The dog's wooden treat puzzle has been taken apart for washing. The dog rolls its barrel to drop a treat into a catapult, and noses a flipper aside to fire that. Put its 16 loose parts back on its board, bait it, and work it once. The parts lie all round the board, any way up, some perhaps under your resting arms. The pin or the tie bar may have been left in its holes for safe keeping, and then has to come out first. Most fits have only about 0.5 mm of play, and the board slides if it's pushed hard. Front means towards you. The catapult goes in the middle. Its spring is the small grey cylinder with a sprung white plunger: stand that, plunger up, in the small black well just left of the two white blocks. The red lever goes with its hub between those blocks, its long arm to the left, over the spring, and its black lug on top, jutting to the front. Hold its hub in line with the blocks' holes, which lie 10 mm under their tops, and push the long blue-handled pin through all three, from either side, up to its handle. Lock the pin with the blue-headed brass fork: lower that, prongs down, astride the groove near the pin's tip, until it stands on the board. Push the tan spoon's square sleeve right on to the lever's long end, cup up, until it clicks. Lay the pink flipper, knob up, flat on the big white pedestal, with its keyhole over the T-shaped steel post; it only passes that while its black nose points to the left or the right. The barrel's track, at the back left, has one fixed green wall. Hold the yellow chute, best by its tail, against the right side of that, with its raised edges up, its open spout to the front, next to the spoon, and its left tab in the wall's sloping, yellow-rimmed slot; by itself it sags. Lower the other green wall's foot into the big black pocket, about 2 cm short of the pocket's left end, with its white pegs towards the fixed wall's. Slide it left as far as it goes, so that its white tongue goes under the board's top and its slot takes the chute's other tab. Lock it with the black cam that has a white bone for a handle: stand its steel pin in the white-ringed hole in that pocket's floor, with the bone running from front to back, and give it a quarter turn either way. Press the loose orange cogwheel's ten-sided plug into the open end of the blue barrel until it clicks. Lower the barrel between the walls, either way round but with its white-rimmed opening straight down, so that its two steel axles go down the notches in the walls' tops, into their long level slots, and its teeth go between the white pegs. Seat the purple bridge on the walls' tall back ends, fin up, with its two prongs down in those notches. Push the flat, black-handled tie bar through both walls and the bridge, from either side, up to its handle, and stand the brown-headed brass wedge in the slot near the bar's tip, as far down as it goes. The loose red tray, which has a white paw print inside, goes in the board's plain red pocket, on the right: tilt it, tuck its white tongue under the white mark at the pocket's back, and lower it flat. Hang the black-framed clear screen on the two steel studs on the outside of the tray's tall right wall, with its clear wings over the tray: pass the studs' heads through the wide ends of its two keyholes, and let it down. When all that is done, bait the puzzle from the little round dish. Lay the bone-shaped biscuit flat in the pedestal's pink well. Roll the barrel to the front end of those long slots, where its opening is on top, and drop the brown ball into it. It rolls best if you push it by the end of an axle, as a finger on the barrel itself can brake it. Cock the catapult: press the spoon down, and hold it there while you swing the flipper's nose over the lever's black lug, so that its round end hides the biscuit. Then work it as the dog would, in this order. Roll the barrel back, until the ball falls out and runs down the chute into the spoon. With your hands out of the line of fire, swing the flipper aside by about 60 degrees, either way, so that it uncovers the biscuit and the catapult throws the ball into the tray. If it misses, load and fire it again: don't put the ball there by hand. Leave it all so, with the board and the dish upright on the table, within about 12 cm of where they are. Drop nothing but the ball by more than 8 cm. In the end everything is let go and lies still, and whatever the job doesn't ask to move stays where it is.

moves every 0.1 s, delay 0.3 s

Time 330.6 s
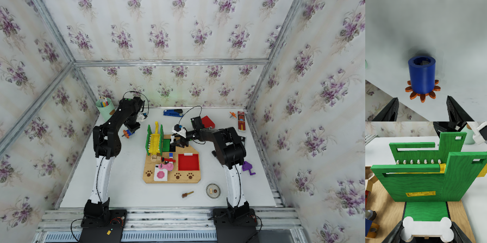C550 R481704382408540502502501600055 L411705403465593507566530431061

R497510498500498503490
R497506498500498503490
R497502499500498503490
R497502498500498502490
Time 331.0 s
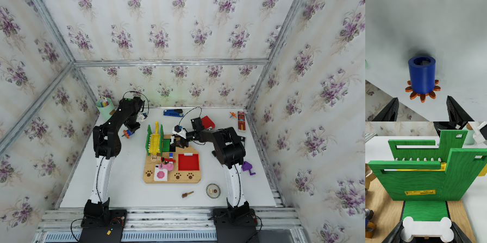C550 R481706381408539502502500600055 L411705403465593507566530431061

R497502498500498502490
R498502498499498502490
R497502498499498502490
R497502498499498502490
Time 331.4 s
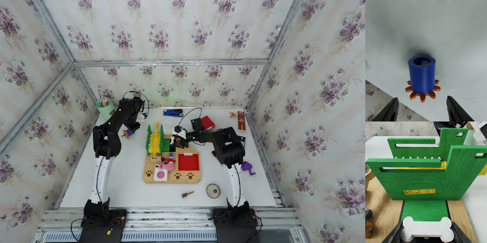C550 R480706382408539502502500600055 L411705403465593507566530431061

R497503498499498502490
R497502498499498502490
R497502498499498502490
R498502498500498502490
R498502498500498502490
R497502498500498502490
R497502498499498502490
R497502498500498502490
R497502498500498502490
R497502498499498502490
R497502498499498502490
R497502498499498502490
R497502498500498502490
R497502498500498502490
R498502498
R498502498
R498502498
R497500499
R497498500501499500490
R497498500
R497498500
R498498500
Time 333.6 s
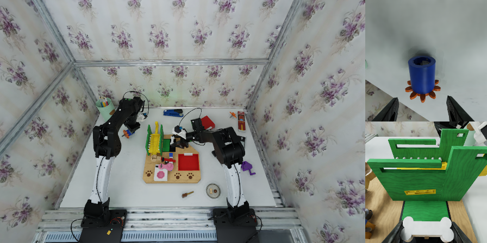C550 R480706381408538502502500600055 L411705403465593507566530431061

R498498501
R498498501
R498498501
R498498501
R498498501
R498498501
R499498502
R499498502
R500498502
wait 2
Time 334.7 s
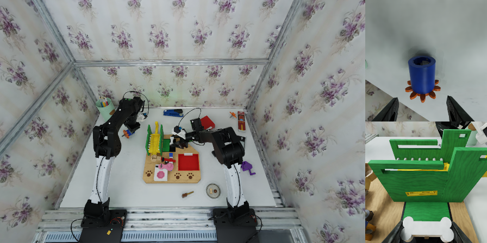C550 R480706381408538501501500600055 L411705403465593507566530431061

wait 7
R500504500499500500490
R500506499
R500509499498500499490
R501512498497500499490
R501515498497500499490
R501516497496500499490
R501513498497500499490
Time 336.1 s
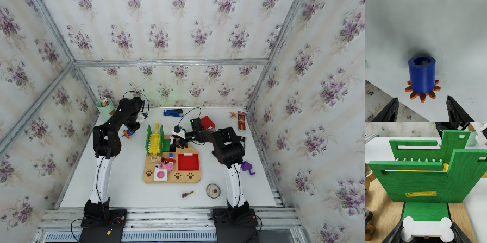C550 R480706381408538501501500600055 L411705403465593507566530431061

R500509498
R500507498
R500507498
R500507498
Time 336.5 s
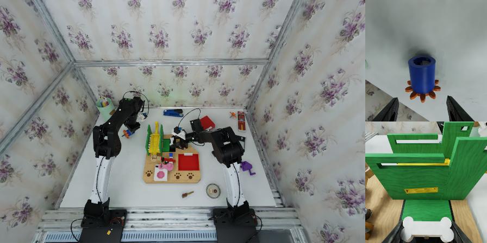C550 R480709381408539500501501600055 L411705403465593507566530431061

R501507498
R501507498
R500507498
R501507498
R501507498
R501507498
R501507498
R501507498
R501506498
R501504498
R501503498
R501503498
R501503498
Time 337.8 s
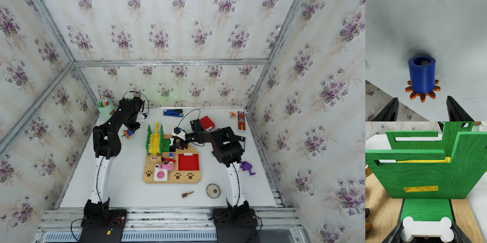C550 R480710381408539500501501600055 L411705403465593507566530431061

R501502498
R501502498
R501503498
R501502498
R501502498
R500502498
R501502498
R501502498
R500501499499500500514
R500500500500500500513
R501499500500500499512
R501497500501500498500
R501497500501500490500
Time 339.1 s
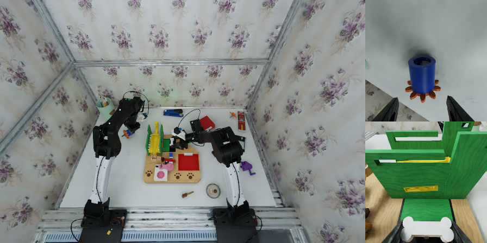C550 R480710381408539500501502600067 L411705403465593507566530431061

R501496502502500482500
R501495502503500476500
R503495499502500473500
R506497496501501472500
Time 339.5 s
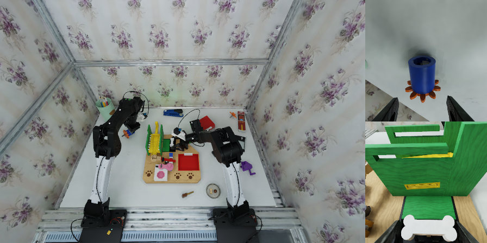C550 R480711381411545499501503600067 L411705403465593507566530431061

R509496496501501472500
R510496497501501475500
R510496497501501477500
R510498497501502484500
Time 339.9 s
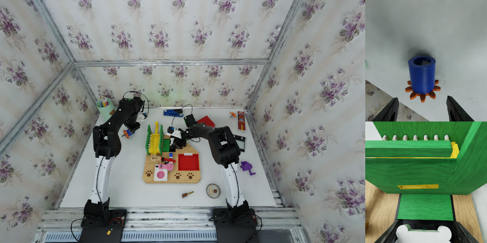C550 R478711382424565499500502600067 L411705403465593507566530431061

R508500497500501489500
R507501497500501494500
R505498499501501496500
R503496501
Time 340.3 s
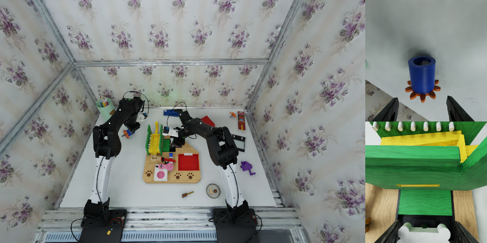C550 R479711381436577499501502600067 L411705403465593507566530431061

R502496501
R501495500
R501495500
R501494500
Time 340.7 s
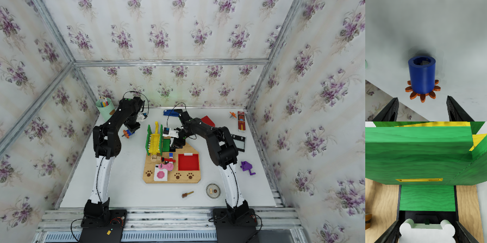C550 R480712381438579499501502600067 L411705403465593507566530431061

R501494500
R501495500
R501494500
R501494500
R501494500
R501494500
R501494500
R500494500
R500494501
R500494501
R500493501
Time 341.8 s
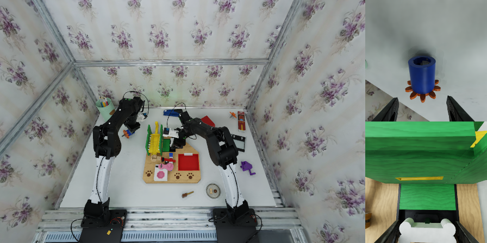C550 R480712381439579499502502600067 L411705403465593507566530431061

R500493501
R499493501
R499493501
R499493501
R499493501
R500493501
R500493501
R499492501
R499491502502501500500
R499492501
R498491501
R499491502
R499491502
R499490502
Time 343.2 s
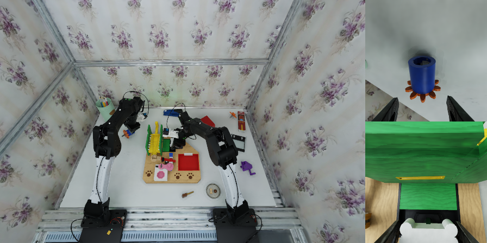C550 R480713380440580499501502600067 L411705403465593507566530431061

R499490502
R499490502
R499490502
R499490502
R499491502
R499492502
R500496501
hold
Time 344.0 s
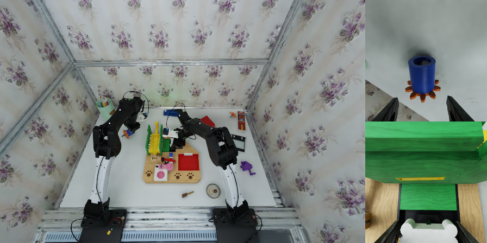C550 R480711381440580500502501600067 L411705403465593507566530431061

hold
hold
R500499501500500500460
R500499501500500500460
R500499501500500500460
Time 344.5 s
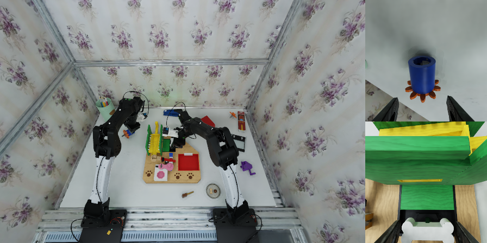C550 R480711381440580501502501600067 L411705403465593507566530431061

R500499500500500500460
R500499501500500500460
hold
hold
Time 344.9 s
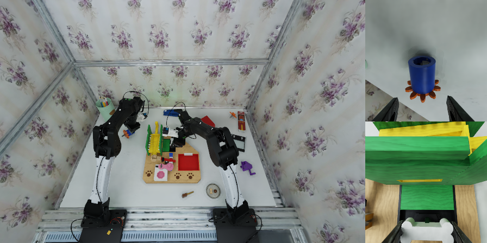C550 R480710381440580501502501600055 L411705403465593507566530431061

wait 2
R501502500500505500490
R503505499499511499490
R503507499499513499490
R503506499499518499490
R503506499498522499490
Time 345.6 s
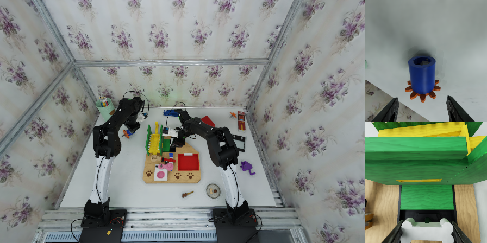C550 R480710381440580503505501600055 L411705403465593507566530431061

R503506499498525499490
R503506500498527500490
R504507500497528500490
R504507500497528500490
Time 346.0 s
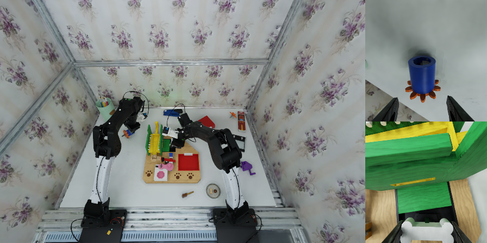C550 R480710381441580514523499597055 L411705403465593507566530431061

R504507499497528500490
R504507499497528500490
R505507499497529500490
R505507499498529500490
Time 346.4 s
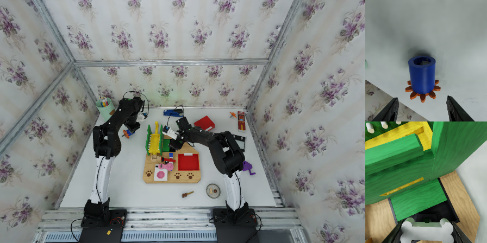C550 R480710381447580528546500589055 L411705403465593507566530431061

R505508499498529500490
R505507499498528500490
R506507499498528500490
R506507499499528500490
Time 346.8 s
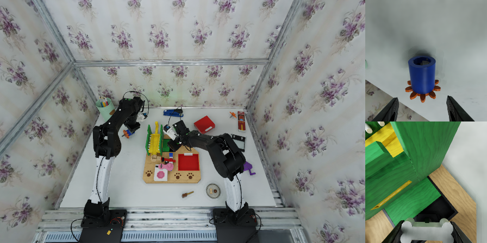C550 R480710381456580541568500573055 L411705403465593507566530431061

R506507498499529500490
R506507498500529500490
R506507499500529499490
R505507499499528499490
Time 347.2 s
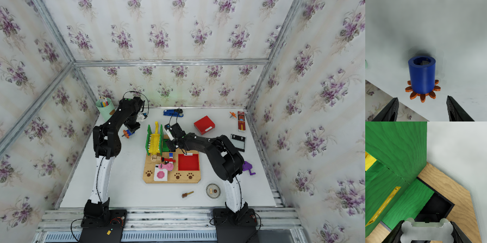C550 R480710382468580550584500553055 L411705403465593507566530431061

R504507500499528499490
R503507501500528499490
R503507500500528499490
R503506500500528499490
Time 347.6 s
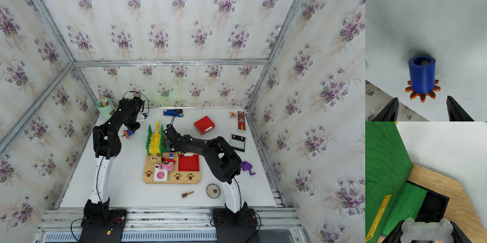C550 R481710381482580557595501530055 L411705403465593507566530431061

R503506500501521499490
R502506500501513499490
R502506500502507498490
R501506500501504498490
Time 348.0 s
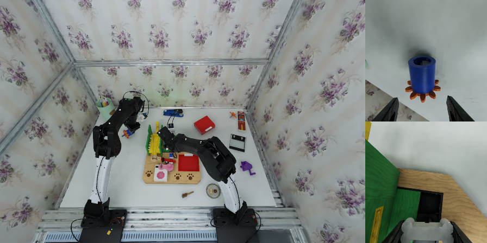C550 R481710381496581558600501505055 L411705403465593507566530431061

R501506500501502497490
R501507500501501497490
R501506500501501496490
R501507500501501496490
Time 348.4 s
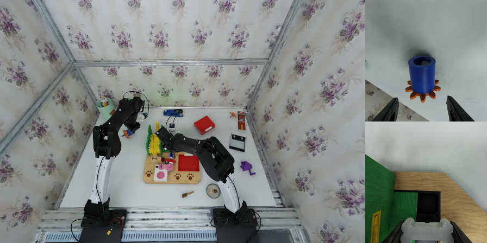C550 R482710381498581559600503500055 L411705403465593507566530431061

R501507500501501496490
R500503503502501498514 L495513502
R500499506503502500506 L491527504
R500493500503501500505 L488533504
R501487495 L487529506
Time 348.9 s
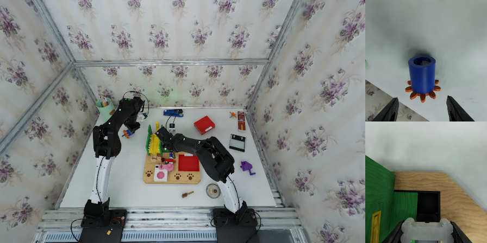C550 R482710381498581559600503500056 L411706403465593507566530431061

R502477488 L491519508
R505469483502501499500 L495513507
R523468501502498495500 L498508505
R538472520503495491500 L499508502
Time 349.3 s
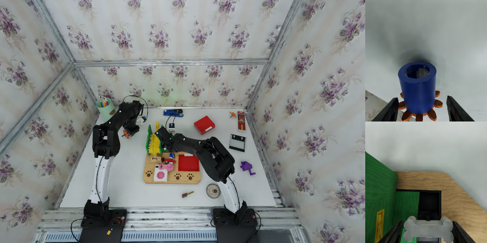C550 R481707380497581559600504501061 L408714403464593505566529431061

R556483541503491487500 L498508500
R567491554504489484500 L498507499
R569496557505485483500 L498507498
R565496557507482483500 L498507498
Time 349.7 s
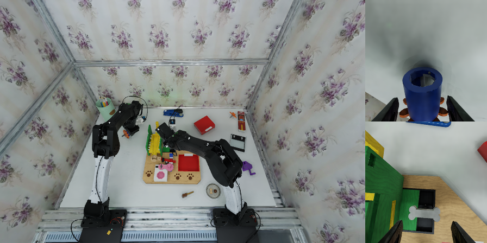C550 R488696383497579561600501503061 L408714405465593508566531432061

R565498554508481482500 L498507498
R566500553508481481500 L498506499
R570504549508481480500 L498506499
R571508547508482479500 L498506499
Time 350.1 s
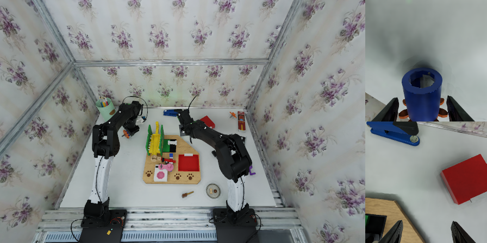C550 R513694400504577563598485512061 L408715404465593508566531431061

R571514542507483479500 L498506499
R570521537506484478500 L498506499
R563525530504485479500 L498505499
R557524526504486480500 L498505499
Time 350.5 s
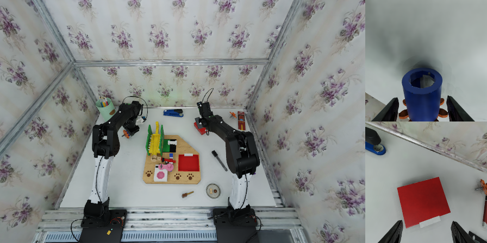C550 R539691414509571570592467521061 L408715404465593508566531431061

R559523525504487480500 L498506499
R565524524505488479500 L498506499
R569529523504489479500 L498506499
R569532522504490479500 L498505499
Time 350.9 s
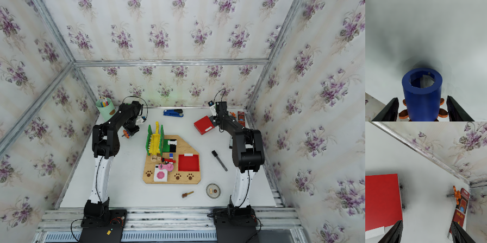C550 R560694421515566573582450528061 L408715404465593508566531431061

R551534527503491484500 L498506499
R533532533503492488500 L498506499
R515520529504493493500 L498505499
R503511520504494495500 L498506499
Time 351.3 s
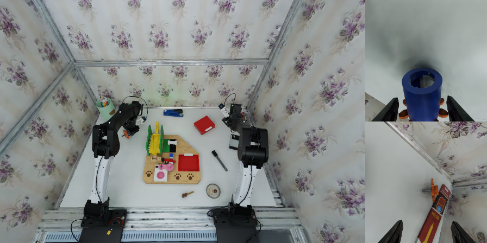C550 R584702425522563574570437533061 L408715404465593508566531431061

R500507510503496497500 L498505499
R501506508503498498500 L498506499
R501508507503499499500 L498506499
R501508507503499499500 L498506499
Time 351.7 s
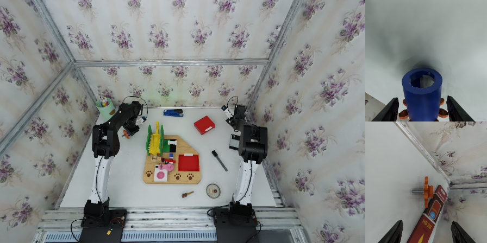C550 R588705430522561576565433535061 L408715404465593508566531431061

R501509507 L498506499
R501509506 L498506499
R501510506 L498505499
R501510505 L498505498
